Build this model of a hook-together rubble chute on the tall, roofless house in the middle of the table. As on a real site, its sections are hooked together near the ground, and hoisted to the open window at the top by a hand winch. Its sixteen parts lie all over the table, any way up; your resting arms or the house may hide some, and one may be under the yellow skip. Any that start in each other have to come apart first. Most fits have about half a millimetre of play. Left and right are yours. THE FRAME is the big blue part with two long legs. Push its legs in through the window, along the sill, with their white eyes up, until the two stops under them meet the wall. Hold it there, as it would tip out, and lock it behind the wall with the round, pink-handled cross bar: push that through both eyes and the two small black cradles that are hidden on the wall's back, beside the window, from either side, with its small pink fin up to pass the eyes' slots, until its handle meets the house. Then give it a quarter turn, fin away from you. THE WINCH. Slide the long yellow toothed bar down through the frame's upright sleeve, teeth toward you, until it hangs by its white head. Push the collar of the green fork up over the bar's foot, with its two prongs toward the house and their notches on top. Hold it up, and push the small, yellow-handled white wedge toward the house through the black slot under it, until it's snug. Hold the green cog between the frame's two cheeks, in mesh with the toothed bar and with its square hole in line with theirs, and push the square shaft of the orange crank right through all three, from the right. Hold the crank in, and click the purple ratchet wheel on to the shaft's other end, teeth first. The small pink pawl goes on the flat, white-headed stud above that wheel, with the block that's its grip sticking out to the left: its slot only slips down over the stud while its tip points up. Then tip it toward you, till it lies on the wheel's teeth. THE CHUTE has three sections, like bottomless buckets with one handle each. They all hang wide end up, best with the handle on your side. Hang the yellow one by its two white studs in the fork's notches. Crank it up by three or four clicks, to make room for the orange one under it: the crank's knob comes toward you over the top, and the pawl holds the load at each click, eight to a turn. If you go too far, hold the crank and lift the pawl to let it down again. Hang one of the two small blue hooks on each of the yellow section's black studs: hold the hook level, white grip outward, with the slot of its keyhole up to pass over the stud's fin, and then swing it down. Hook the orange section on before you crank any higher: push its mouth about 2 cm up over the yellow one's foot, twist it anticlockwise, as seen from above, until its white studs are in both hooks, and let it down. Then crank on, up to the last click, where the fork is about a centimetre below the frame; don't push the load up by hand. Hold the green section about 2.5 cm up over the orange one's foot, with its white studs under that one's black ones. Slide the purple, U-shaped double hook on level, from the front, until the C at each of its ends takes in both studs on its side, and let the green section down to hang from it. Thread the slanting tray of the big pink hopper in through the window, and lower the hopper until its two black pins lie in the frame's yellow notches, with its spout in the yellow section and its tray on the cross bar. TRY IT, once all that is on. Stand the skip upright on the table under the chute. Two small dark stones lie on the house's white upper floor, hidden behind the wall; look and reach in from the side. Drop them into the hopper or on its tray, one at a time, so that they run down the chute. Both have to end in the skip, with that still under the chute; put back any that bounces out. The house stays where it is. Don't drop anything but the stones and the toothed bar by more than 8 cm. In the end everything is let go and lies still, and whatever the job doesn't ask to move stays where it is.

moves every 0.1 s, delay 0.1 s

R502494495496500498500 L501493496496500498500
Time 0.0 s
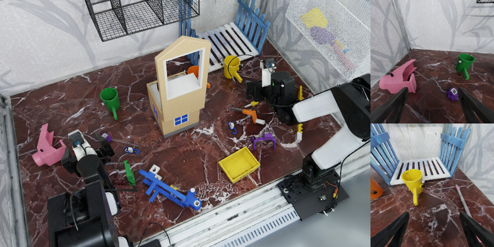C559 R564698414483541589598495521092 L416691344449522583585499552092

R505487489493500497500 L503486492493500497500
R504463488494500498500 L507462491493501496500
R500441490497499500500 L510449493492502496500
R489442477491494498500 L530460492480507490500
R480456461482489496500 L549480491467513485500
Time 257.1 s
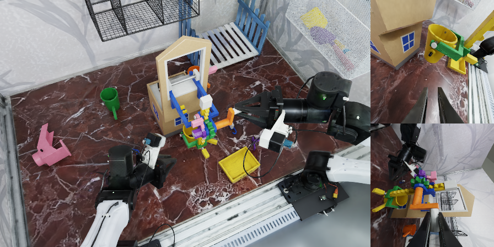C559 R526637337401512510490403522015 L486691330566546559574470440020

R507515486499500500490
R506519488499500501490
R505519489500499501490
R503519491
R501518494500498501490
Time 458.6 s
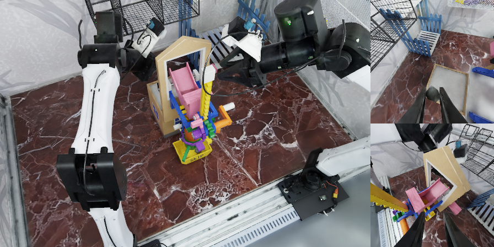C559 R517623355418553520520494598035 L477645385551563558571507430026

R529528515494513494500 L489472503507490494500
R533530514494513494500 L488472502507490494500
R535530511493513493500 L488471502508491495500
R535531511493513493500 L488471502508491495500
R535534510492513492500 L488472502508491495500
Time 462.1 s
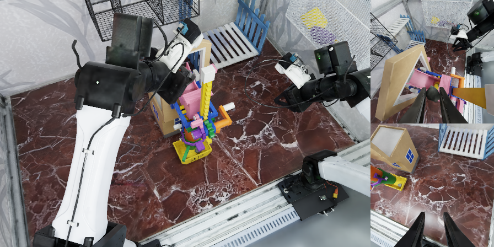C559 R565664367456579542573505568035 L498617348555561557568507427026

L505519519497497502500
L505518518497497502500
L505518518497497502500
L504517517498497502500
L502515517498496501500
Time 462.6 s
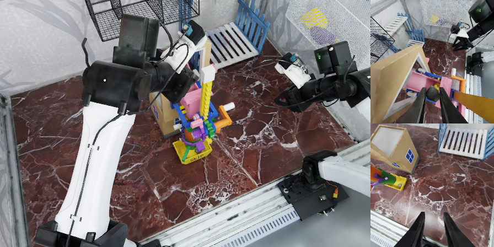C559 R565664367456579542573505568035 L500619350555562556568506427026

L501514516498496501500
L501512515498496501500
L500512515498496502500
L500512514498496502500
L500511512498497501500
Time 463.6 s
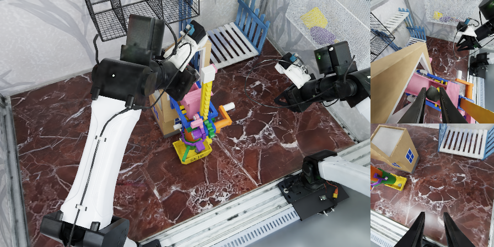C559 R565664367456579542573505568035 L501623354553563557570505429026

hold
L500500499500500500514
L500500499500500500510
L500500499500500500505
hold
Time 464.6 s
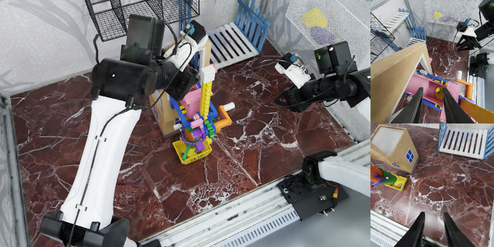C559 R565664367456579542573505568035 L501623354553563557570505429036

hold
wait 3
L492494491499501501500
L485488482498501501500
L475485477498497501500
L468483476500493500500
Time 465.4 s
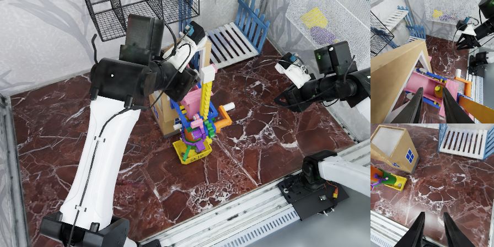C559 R565664367456579542573505568035 L499623352552565556571505429036

L463496475499489500500
L461509475497486499500
L469515482496487500500
L470518489496487500500
L469518492497486500500
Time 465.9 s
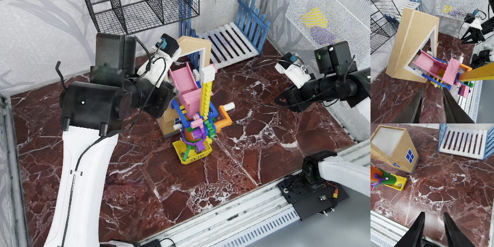C559 R565664367456579542573505568035 L487623343544566561579503439036

L467520490497486500500
L466519487497485499500
L467518486498485499500
L465521485498484500500
L473516489498488500500
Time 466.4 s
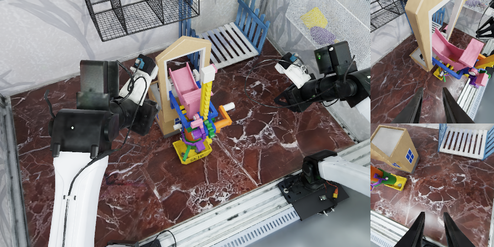C559 R565664367456579542573505568035 L475634337533570563589499454036

L473517489498488500500
L472519489498487500500
L467526484497485500500
L474518487498488500500
L475517487498489500500
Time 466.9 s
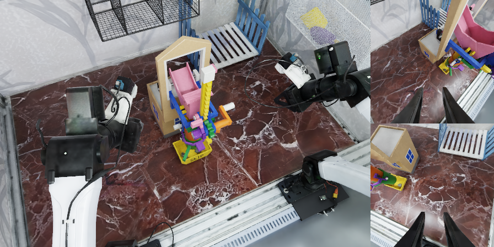C559 R565664367456579542573505568035 L464643331522573564595497470036

L474519487498489500500
L470527483496487500500
L477520486497490500500
L479518486498491500500
L480518486498491500500
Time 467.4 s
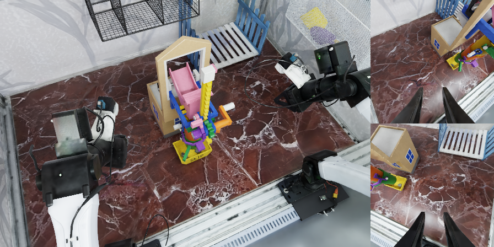C559 R565664367456579542573505568035 L454652325513576564599495486036

L479521485497490500500
L483518487497492500500
L488511492499495500500
L489509493499496500500
L491508493499497501500
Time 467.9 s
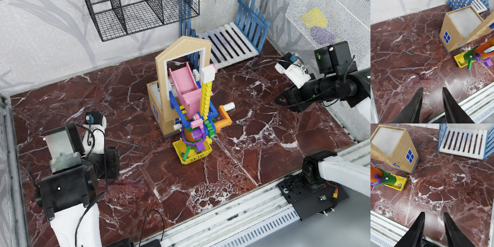C559 R565664367456579542573505568035 L448660320506578562600494499036

L492507493499497500500
L494507494499498500500
L493506494499498500500
L494506494499498500500
L494506494499498500500
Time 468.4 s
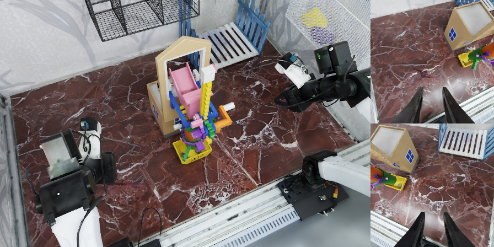C559 R565664367456579542573505568035 L445663317503579561600493504036

L496505495
L497503497
L499502498
L499500499
hold
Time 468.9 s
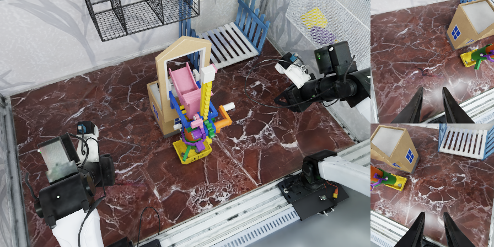C559 R565664367456579542573505568035 L444664316501580560600493507036

hold
hold
hold
hold
hold
hold
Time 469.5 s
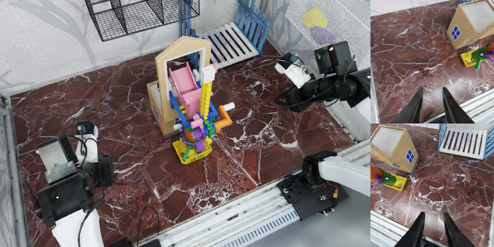C559 R565664367456579542573505568035 L443664316501580561600494506036

hold
hold
hold
hold
hold
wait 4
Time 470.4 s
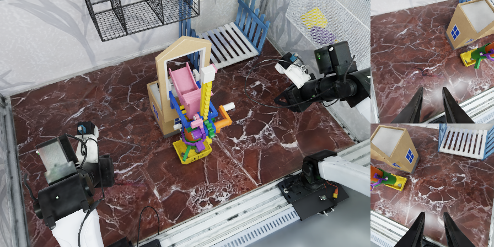C559 R565664367456579542573505568035 L444664316502580560600493505036

hold
hold
hold
hold
hold
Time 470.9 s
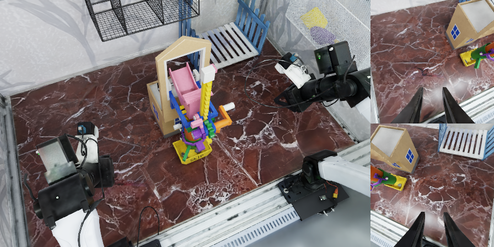C559 R565664367456579542573505568035 L444664316502580560600493505036

done
